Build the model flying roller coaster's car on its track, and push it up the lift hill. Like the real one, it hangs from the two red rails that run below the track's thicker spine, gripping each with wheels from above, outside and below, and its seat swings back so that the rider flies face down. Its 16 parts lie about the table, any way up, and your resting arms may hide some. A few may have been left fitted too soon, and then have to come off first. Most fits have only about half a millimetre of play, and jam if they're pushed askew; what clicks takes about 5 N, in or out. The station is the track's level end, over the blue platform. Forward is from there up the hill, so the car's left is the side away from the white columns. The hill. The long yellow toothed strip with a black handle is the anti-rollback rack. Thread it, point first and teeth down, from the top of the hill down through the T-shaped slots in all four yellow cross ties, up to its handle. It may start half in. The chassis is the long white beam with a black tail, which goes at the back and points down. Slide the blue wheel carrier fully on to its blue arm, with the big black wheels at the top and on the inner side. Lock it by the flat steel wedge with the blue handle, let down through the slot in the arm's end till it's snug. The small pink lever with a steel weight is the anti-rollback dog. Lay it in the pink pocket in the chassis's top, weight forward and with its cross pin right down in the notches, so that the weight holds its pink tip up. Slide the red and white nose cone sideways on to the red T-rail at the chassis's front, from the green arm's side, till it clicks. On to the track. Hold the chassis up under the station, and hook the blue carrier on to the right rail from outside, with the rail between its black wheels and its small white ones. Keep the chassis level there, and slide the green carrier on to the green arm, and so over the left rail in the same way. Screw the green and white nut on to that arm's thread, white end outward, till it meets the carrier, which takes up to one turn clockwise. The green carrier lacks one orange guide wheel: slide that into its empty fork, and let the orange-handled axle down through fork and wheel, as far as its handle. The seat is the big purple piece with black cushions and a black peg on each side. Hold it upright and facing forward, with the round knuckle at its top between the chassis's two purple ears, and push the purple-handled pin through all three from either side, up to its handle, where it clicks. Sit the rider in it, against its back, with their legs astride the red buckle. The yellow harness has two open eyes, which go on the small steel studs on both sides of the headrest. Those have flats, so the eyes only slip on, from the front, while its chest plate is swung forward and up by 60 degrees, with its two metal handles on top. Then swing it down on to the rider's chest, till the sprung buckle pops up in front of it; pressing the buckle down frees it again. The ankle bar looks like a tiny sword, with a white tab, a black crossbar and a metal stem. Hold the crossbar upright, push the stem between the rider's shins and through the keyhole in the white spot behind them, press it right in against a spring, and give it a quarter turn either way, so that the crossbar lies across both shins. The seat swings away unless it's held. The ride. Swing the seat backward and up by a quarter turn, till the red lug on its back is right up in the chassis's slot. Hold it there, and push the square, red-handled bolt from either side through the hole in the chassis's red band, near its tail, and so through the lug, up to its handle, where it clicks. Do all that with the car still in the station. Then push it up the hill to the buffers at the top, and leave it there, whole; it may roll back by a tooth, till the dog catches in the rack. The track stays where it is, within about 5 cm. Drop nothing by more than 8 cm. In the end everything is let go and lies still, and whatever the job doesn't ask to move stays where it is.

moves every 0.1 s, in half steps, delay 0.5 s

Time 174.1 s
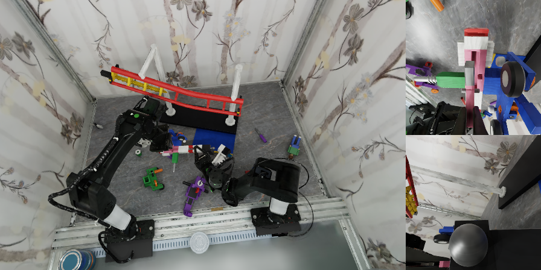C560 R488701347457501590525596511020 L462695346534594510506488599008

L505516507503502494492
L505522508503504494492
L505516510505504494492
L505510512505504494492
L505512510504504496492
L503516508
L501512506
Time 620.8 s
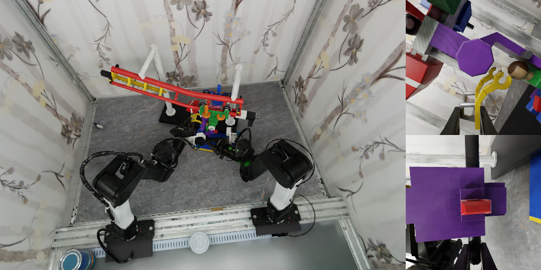C560 R498710361417511555511599496014 L484687374547484587544590493022

L508494499
L506494499
L506496499
L504496498
L500496500
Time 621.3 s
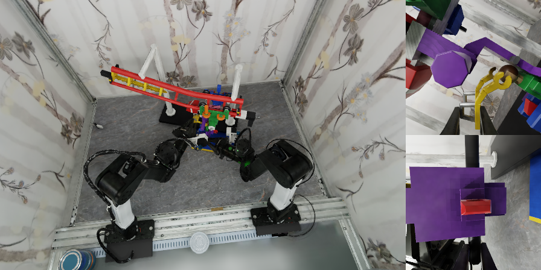C560 R498710361417511555511599496014 L486689374548485587543590492022

L498494500
L498494502
L498494500
L498494500
L496494500
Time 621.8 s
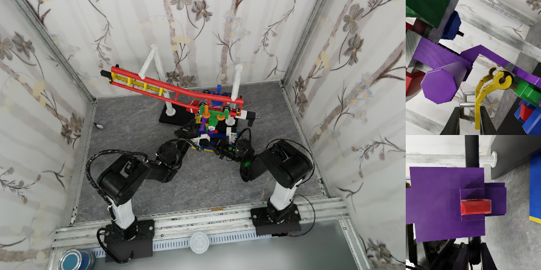C560 R498710361417511555511599496014 L488689374548485587543590492022

L498494500
L498494500
L498494500
L498494500
L498494500
L498492500
L498492500
L498492500
L498494500
L498494500
L498494500
L498494500
L498496500
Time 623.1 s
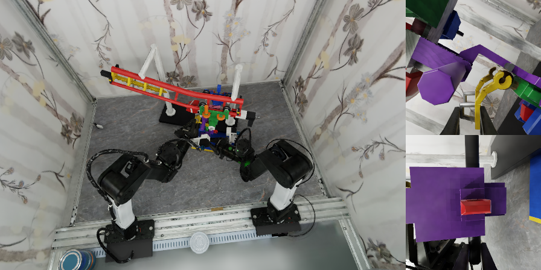C560 R498710361417511555511599496014 L488689374547484587543590493022

L498496500
L498496500
L498496500
L498496500
L498496500
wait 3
L500500498
L502502498498502498490
L504502496
L506504497
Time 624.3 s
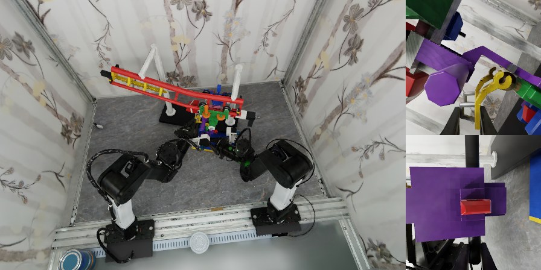C560 R498710361417511555511599496014 L488688374547483587544590494022

L510504497
L512504495
L510502497
L506500499
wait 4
L504502498
L504502498
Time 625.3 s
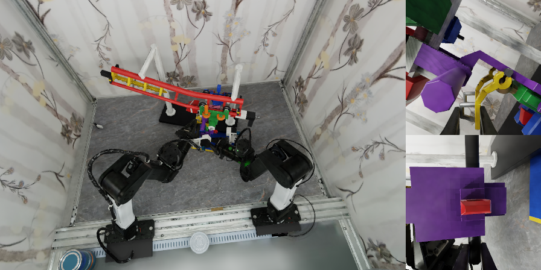C560 R498710361417511555511599496014 L489689373547483586544590494022

hold
L504502498
L504502498
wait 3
L502504498
L502504498
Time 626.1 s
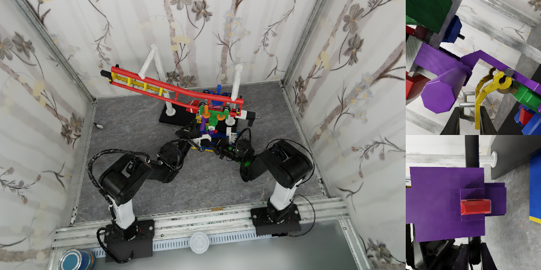C560 R498710362418511555511599496014 L489689373547483587544589493022

L504504498
L506504497
L508504497
L506504497
L506504497
L506504497
L506504497
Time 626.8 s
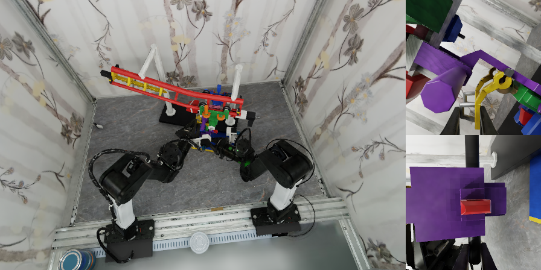C560 R499710362418511556511599496014 L489689373546483587545589493022

L506504497
L506504497
L504504498
hold
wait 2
L500502500
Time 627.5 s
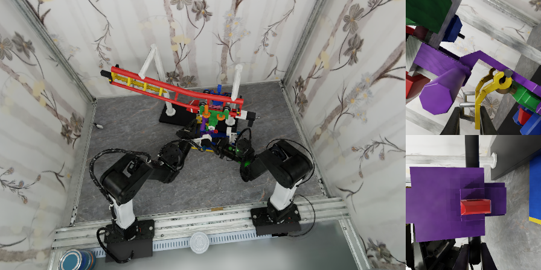C560 R499710362418511556511599496014 L490689373547483587545589493022

L504502498
L506502499
L508502499
L508502499
L508502499
L506502499
L504502498
L504502498
L504502498
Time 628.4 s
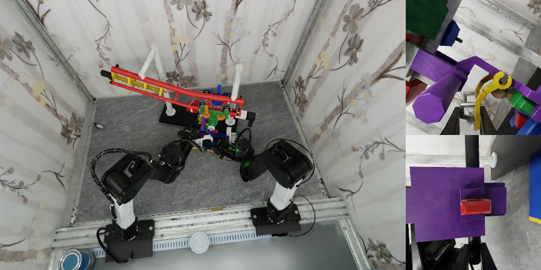C560 R499710362418511556511599496014 L491689373547483586545589493022

L504502498
L504502498
L504502500
hold
hold
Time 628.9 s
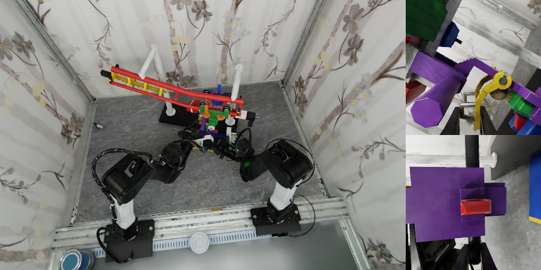C560 R499710362418511556511599496014 L491689373547483587545589493022

hold
hold
hold
hold
L500502500498502496509
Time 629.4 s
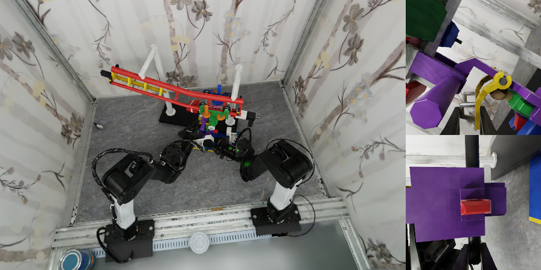C560 R499710362418511556511599496014 L492689373547483587545589494022

L500504500497504490500
L500506500495504484500
L500508500494504477500
L498510500492502475500
L498510500490500475500
L498510500490498475500
L498510500488496475500
L498508500488496475500
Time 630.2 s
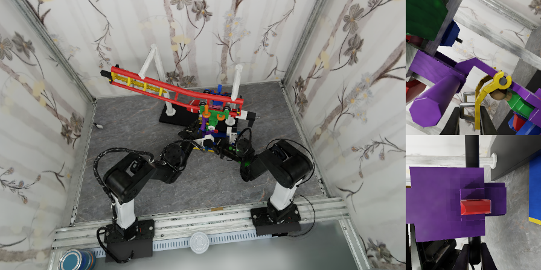C560 R499710362418511556511599496014 L492690373546482587548587493023

L498510500488496475500
L498510500488496475500
L498510500488496475500
L498508500488496477500
L500508500488496477500
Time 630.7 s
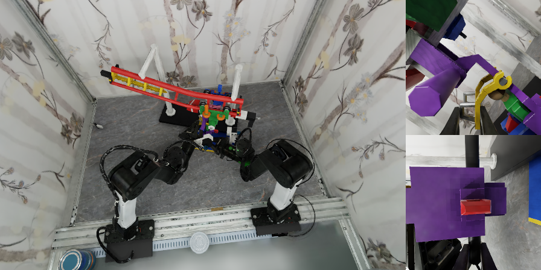C560 R499710362418511556511599496014 L492691373542480589560579489023

L500508500488496475500
L500510500488496475500
L500508500488498475500
L500508500488498475500
L500508500488498475500
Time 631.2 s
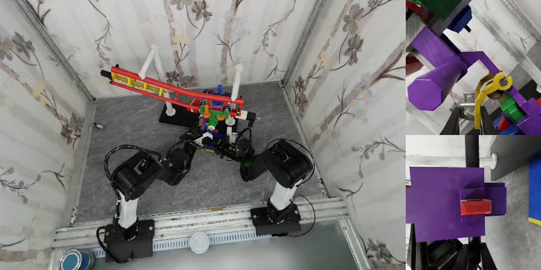C560 R499710362418511556511599496014 L492693373537481591570570487023

L502510500488498475500
L500506500492498481500
L500504500493500487500
L500502500497500494500
hold
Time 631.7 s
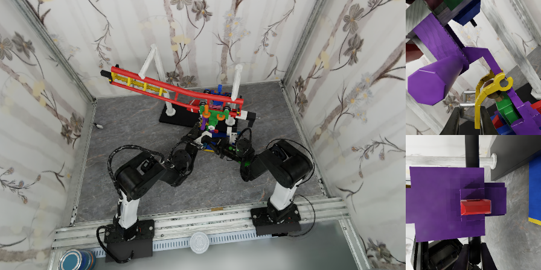C560 R499710362418511556511599496014 L492694373532482593578561485023

hold
hold
L498496500498500496514
L498494500498500498509
L496494502
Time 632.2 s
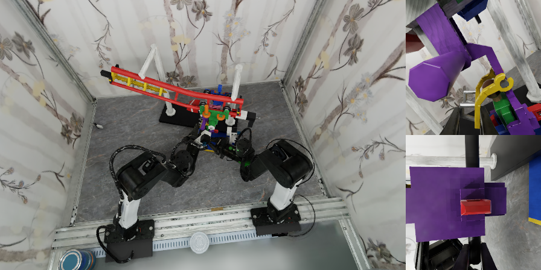C560 R499710362418511556511599496014 L492695373530483594583554484023

L488494505
L484494497498496498500
L481496486496496498500
L478498478494496499500
L475500470492496501500
